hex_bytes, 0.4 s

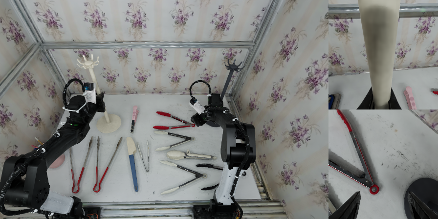R 204 801 627, -31 79 54, 75 -15 64, 70. L -303 611 608, 12 15 98, 99 0 -12, 17. Camera 891, 1 76 65, 100 -2 0

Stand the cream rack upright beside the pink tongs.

7D79366A757497F9FD3F08037FF7FC7F87F1806FFF
